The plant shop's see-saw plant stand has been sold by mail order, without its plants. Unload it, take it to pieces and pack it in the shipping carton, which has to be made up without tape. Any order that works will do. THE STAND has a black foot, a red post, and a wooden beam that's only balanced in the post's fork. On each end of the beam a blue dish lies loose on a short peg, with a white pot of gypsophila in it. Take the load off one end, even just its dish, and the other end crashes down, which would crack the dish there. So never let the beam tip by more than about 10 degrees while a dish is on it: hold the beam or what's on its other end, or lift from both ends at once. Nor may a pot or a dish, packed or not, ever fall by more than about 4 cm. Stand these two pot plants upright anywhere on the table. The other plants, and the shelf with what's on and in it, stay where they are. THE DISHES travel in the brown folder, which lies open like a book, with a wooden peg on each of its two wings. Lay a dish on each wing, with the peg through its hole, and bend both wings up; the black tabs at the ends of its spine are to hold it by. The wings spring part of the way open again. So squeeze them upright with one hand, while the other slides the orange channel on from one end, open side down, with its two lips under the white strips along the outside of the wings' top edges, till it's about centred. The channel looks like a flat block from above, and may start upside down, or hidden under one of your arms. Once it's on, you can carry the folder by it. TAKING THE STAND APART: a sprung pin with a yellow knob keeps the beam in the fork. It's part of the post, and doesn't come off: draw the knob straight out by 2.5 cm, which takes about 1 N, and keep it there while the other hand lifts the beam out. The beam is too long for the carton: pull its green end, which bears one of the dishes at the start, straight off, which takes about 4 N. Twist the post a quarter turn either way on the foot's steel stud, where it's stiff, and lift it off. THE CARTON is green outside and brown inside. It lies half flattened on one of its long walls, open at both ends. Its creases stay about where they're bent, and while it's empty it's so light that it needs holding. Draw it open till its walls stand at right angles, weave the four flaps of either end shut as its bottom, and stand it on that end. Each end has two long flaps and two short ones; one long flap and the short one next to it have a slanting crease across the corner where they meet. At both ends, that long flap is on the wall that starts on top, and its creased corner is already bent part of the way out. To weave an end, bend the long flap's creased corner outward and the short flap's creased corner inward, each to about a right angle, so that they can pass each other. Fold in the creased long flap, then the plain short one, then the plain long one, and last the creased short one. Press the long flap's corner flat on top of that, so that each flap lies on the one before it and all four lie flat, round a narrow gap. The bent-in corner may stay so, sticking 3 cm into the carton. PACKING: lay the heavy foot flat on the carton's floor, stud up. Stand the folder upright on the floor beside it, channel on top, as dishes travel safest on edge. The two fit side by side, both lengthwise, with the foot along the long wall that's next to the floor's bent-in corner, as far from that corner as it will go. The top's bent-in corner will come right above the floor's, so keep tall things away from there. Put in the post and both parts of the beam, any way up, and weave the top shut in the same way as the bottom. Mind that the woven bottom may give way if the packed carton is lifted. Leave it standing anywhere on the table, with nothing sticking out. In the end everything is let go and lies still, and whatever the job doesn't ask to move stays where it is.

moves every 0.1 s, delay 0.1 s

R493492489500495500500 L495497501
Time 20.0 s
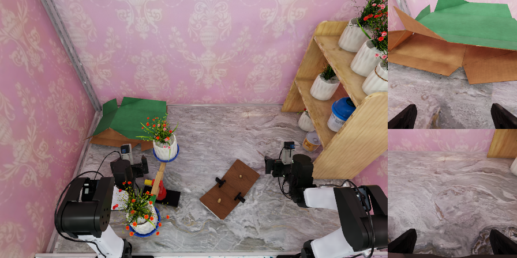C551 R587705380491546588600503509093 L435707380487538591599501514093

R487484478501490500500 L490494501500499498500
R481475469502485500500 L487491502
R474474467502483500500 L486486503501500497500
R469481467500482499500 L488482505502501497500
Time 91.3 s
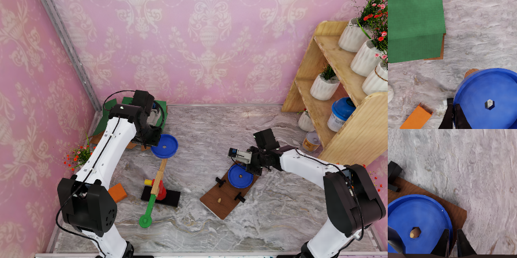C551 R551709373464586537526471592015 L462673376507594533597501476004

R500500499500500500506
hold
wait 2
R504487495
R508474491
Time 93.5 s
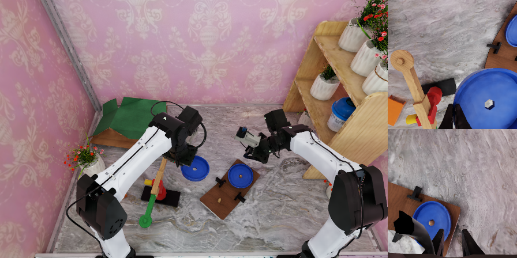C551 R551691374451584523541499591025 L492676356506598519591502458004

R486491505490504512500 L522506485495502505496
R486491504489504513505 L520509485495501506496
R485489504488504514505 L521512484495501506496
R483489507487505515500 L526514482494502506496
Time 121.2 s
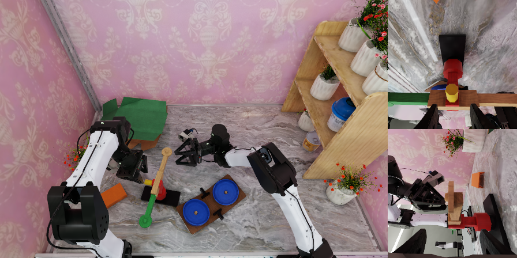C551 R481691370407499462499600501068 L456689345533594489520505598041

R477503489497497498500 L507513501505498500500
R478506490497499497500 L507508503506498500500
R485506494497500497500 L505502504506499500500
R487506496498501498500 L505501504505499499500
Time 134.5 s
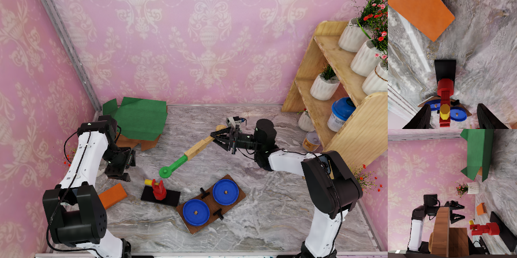C551 R517671381403505524503600494017 L443687351524597502515494599058

R522469517507526505500 L538474503526506483500
R523467518508527505500 L539476506527507482500
R523467518508528505500 L541477511528507482500
R523466518509529505500 L542477513529508482500
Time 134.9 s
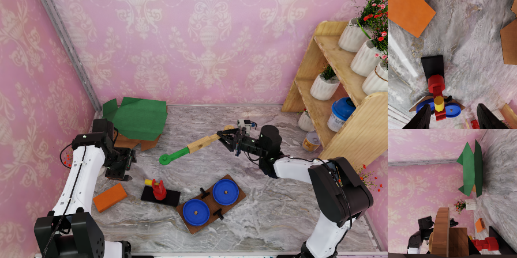C551 R525673385414508550504600492017 L447683352527593526515469594058

R522467517509530505500 L542475514530509482500
R522466516509529505500 L541472514531509483500
R523466516509530505500 L541471515531509483500
R525465517509530505500 L541470515531510484500
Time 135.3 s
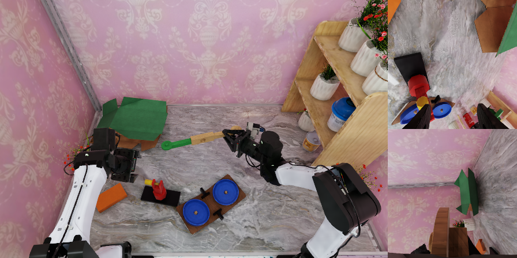C551 R530674388430510571506599491017 L452681356531581549513445582058

R519465513509523506500 L540469515532511484500
R514465510509515506500 L540468514532512485500
R509465506509508506500 L540467513533513486500
R505464504509505507500 L540464513534513487500
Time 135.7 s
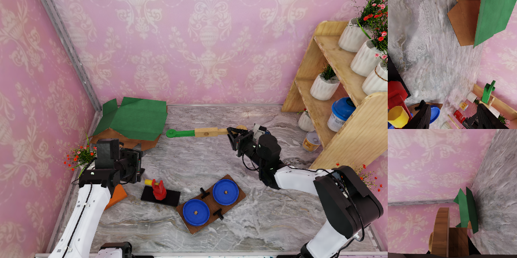C551 R534674391443511581506599491017 L456679360534567566510428568058

R502464502509503507500 L539463512534513487500
R501464501509502507500 L537461511535513488500
R501464501509501507500 L536460511536513490500
R500464501509501507500 L536458510537512491500
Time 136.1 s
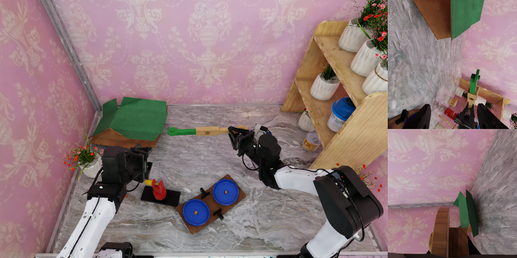C551 R535674392445511583506599491017 L462677365539543581506411545058

R500464500509501507500 L536456508537512491500
R500464500509501507500 L535457508537512492500
R500464500509501507500 L537459509533512493500
R500464501509501507500 L541459511529512495500
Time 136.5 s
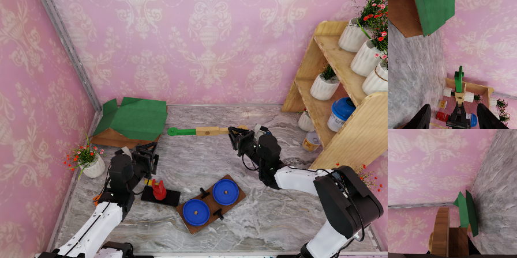C551 R535674392445511583506599491017 L467675370540523589503403524058

R500463501509501507500 L545459511524513496500
R499466501509500506500 L543462510519512497500
R499470501508500506500 L540463509515512497500
R499472501507500506500 L533463503514511497500
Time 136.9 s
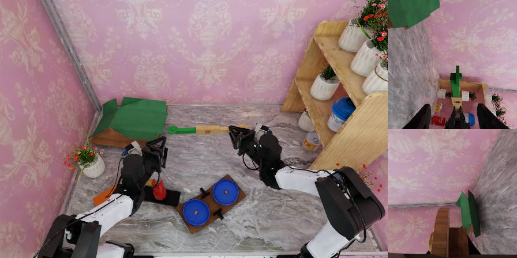C551 R535672391445509583505600493017 L475673377541511590502401512058

R499472501507500506500 L531468500511512498500
R499472501507500506500 L530474498509512499500
R499472501507500506500 L532477499508513499500
R499472501507500506500 L532479498508513499500
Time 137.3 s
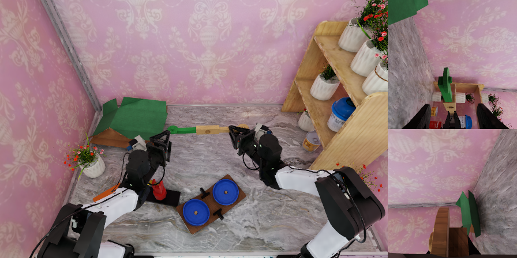C551 R535672391445509583505600493017 L478670380540507591501400507058

R499472501507500506500 L531480496507513499500
R499472501507500506500 L530479496507513499500
R499474501506500505500 L530477496507514499500
R499480502505500504500 L530478496507514499500
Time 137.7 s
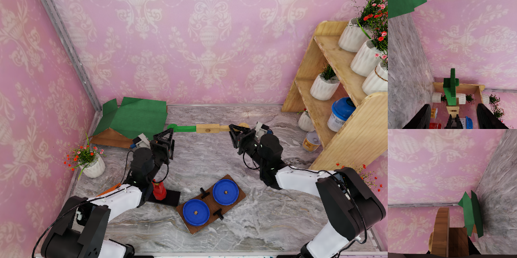C551 R535670391445506583503600495017 L480670383539507592501400507058

R498487502503500502500 L528480493507514499500
R498492502 L527481491507514499500
R498493502 L525481490507514499500
R498493502 L525480489507514499500
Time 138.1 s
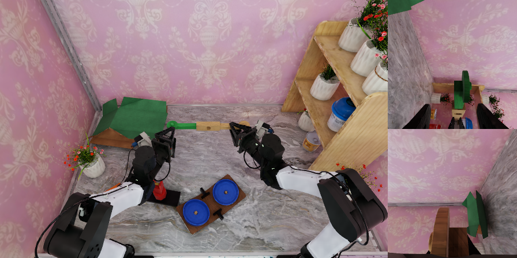C551 R535667391445503583501600498017 L482669384539506592501400506058

R498494502 L525481489506514499500
R498493502 L525481489506514499500
R498493502 L525481489506514499500
R498494502 L525481489506514499500
R499493502 L525481489506514499500
R498493502 L525481489506514499500
R498493502 L525481489506515499500
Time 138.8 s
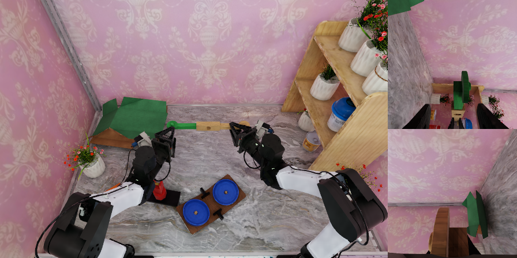C551 R535667391445503583501600498017 L482669384539506592500400506058

R499493503 L522482490506513500500
R498494502 L518485491505512500500
R498493502 L516488491504511500500
R498493502 L516489491504511500500
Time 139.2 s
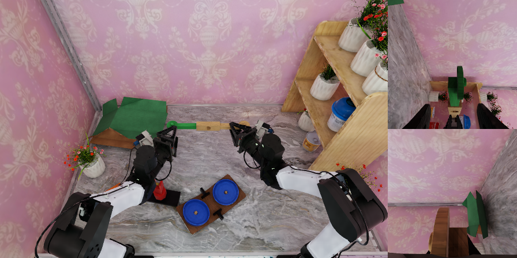C551 R535667391445503583501600498017 L484668384542504591500400504058

R498494502 L516488491504510500500
R498494502 L515488491504510500500
R498493502 L515489491504510500500
R498494502 L514489492504510500500
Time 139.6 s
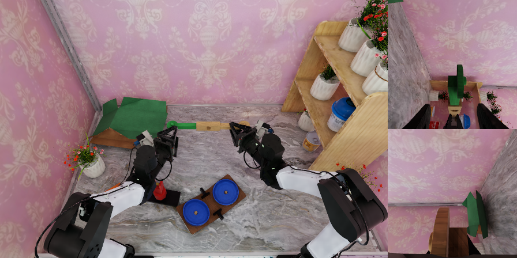C551 R535667391445503583501600498017 L484667384542503591500400504058

R498494502 L514489492504510500500
R499494502 L514489492504510500500
R498494502 L514489491504510500500
R498494502 L514489491504510500500
R499493502 L514490491504510501500
R498494502 L514490491504510501500
R498494502 L514490491504510501500
R499494502 L514490491504510501500
R499494502 L514490492504510500500
R498494502 L513490492503509500500
R499494502 L511491493503508500500
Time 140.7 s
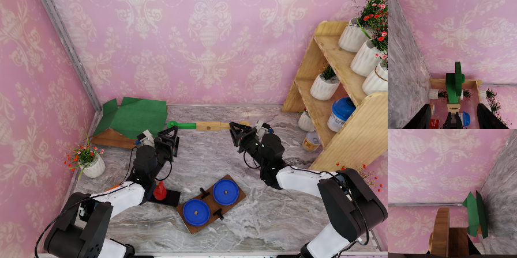C551 R535667391445502583501600498017 L485667383544503590500400503058

R498494502 L509492494503506500500
R498494502 L509493495502506500500
R498494502 L508494495502506500500
R498494502 L508494495502506500500
R499494502 L508494495502506500500
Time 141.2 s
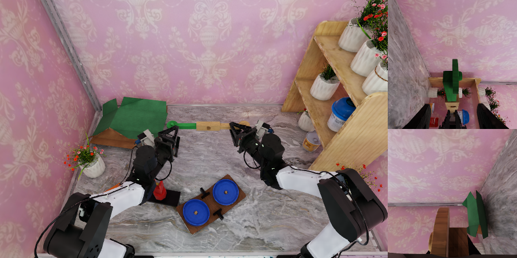C551 R535667391445502583501600498017 L486666383546502589500400502058

R499495502 L508494495502505500500
R499497501 L508494495502505500500
L506494496502504500500
R499498501 L506495496502504500500
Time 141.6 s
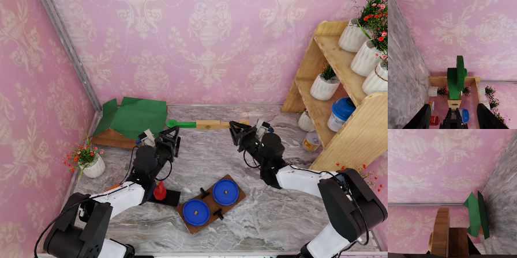C551 R535666392445501583501600499017 L486666382547502588500400502058

R499498501 L505495497502504500500
L505495497502504500500
L505496497501503500500
L504496497501503500500
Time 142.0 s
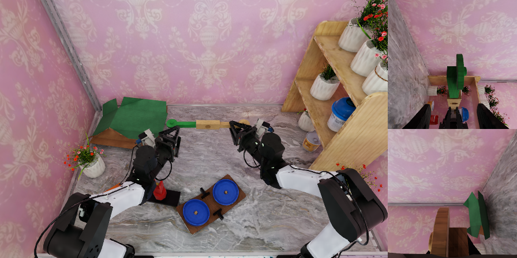C551 R535665392445501583501600499017 L487666382547501588500400502058

L504496497501503500500
L504496497501503500500
L504496497501503500500
R500502500 L504496497501503500500
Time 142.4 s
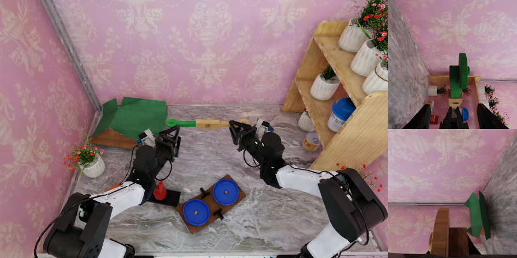C551 R535665392445501583500600499017 L487665382548501588500400502058

R500502500 L504497498
L503499499
L502500499
hold
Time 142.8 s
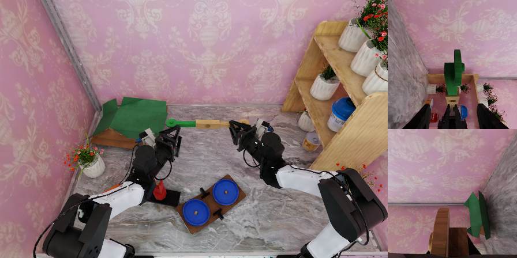C551 R535665392445501583500600499017 L487664382549500587499400500058

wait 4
L503499506499502501500
L506497512498503501500
L508497517498503501500
L508506519496502502500
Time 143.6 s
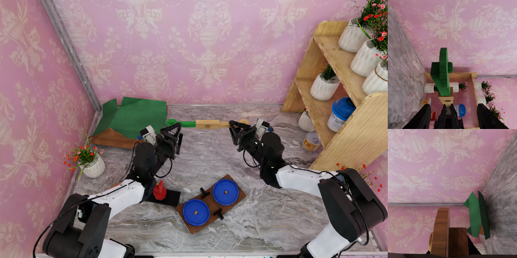C551 R535665392445501583501600499017 L489660383552498586499400498058

L507517519494501502500
L506521518494500502500
L503518514495500502500
L502516512496500502500
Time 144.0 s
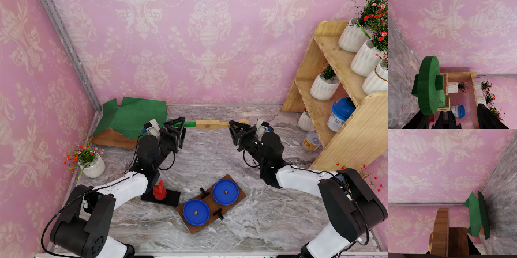C551 R535665392445501583501600499017 L492660388553499585499400499058

L501514512496499501500
L502515513496499501500
L501515510496499501500
L500516509496499501500
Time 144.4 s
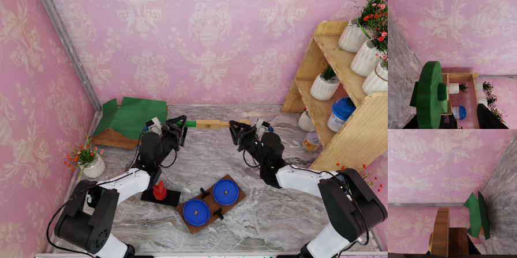C551 R535665392445501584501600499017 L493661390554499584500400499058

L500517509497499501500
L500519511497499501500
L500517509
L499512507
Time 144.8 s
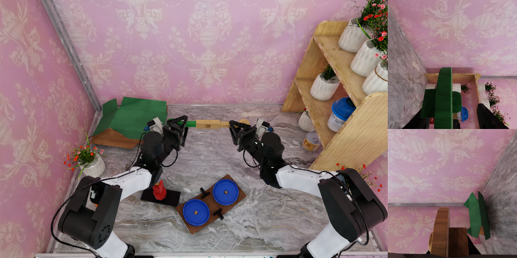C551 R535665392445501584501600499017 L494664392554502584501400502058

L499507505
L499506505
L498507505
L498507505
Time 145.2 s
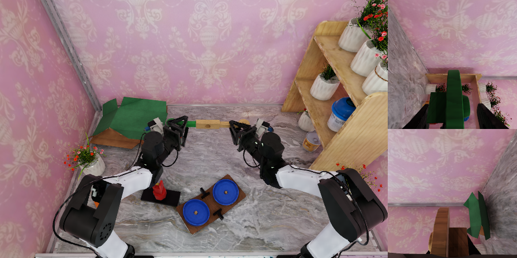C551 R535665392445501584501600499017 L494664392554501584501400501058

L498508505
L499508504
L498509505
L498509505
L498509505
L499509504
L498509504
L498509505
L498509505
L498509504
L499509504
L498509504
L498509504
L498509505
L498509504
L498509504
L498509505
L498509504
L498509504
L498509504
L499509504
L498509504
L498509504
L498509505
L498509504
L498509504
L498509504
L498509504
L498509504
L499508504
L498506503
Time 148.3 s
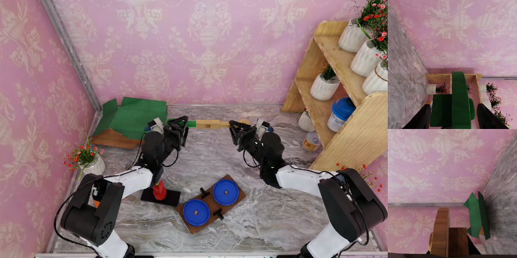C551 R535665392445501584501600499017 L494665393554502584501400502058

L498502502
L498500501
L498500501
L498500501
L498500501
L498501502
L498500501
L498500501
L498501501500499500460
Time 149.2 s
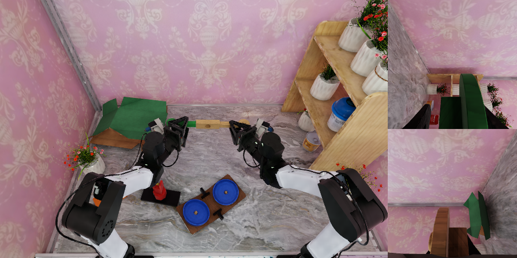C551 R535665392445501584501600499017 L494666393554502584501400502058

L498501501500499500460
L498501501500499500473
L498501501500499500493
L498502501499499500495
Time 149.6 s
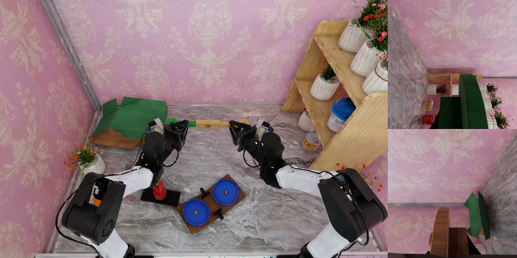C551 R535665392445501584501600499017 L494665393554502584501400502017

L498502501499499500495
L498502501499499500495
L498502501499499500505
L498502501
L498502501
L499502501
L499502501
L499502501
L499502501
L499502501
L499502501
L499502501
L499502501
L499502501
L499502501
L499502500
L499502500
L499502500
L499502500
L499502500
hold
L499502500
L499502500
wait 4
R505500502500502500500 L494501503500498500500
R510500505500504500500 L490501505500495500500
R514500506500506500500 L485501507500493500500
R516501507500507500500 L480501509500491500500
R519501509500509500500 L476501510500490500500
R522501510500510500500 L474501511500488501500
R522501509500510500500 L477501510500489501500
R522501509500509500500 L478501509500489501500
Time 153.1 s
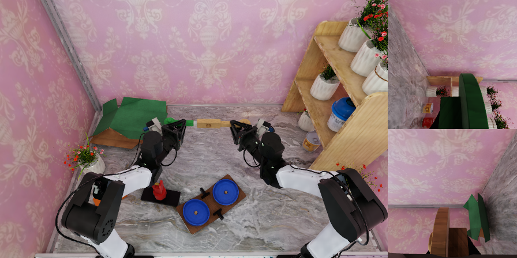C551 R536665393447502585501600499017 L492665394552502586500400502017

R524501510500510500500 L476501510500488501500
R525501510500511500500 L475501510500488501500
R527501511500511500500 L473501511500487501500
R528501511500512500500 L472500511500487501500
R529501512500513500500 L470501511500486501500
R529501512500512500500 L471501511500486501500
R529501511500512500500 L471501511500486501500
R529501511500512500500 L471501511500486501500
R528501511500512500500 L472501511500487501500
R517501505500508500500 L489498503501494500500
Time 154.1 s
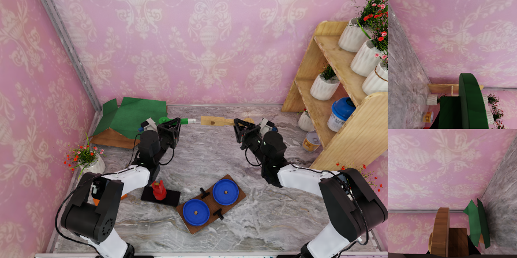C551 R541665395453501588501600499017 L484666398542504591501400504017

R508502501499504500500 L505495496
R506503500 L511494494503504500500
R505503499 L512494494503505500500
R504503499 L513494493503506500500
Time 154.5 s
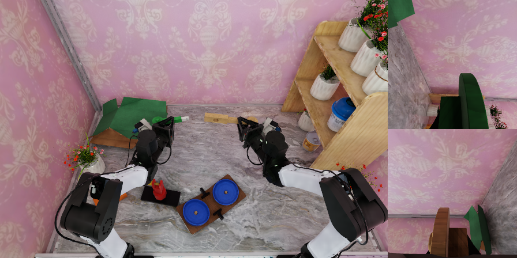C551 R543665396456501590501600500017 L480667399535505594501400505017

R504503499 L514494493503506500500
R504503499 L514494493503506500500
R504503499 L514494493503506500500
R504503499 L514494493503506500500
R503504499 L514494493503506500500
R502505499 L512494494503505500500
R501505499 L510495495503504500500
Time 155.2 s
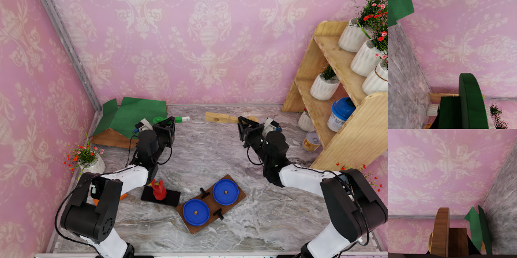C551 R544664396457500590500600500017 L481667399536505593501400505017

R501505500 L506494496503503500500
R501505500 L504494497502503499500
R501505499 L504495497502503499500
R500505499 L504495497502502499500
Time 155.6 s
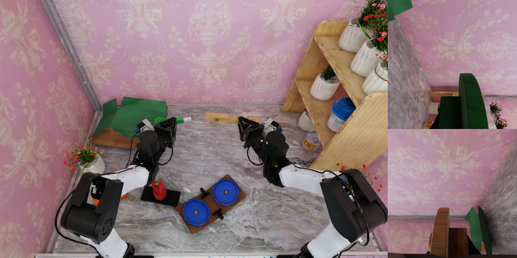C551 R544664396457500590500600500017 L482667398537504593501400504017

R500504499 L503495498
R500503500 L503495498
R501504500 L503494498502502499500
R500504500 L503494498502502499500
R500504500 L503494498502502499500
R507503489494502502500 L496487487497504502500
R514502479489504504500 L489480476492506505500
R518502474486505505500 L485475470490507506500
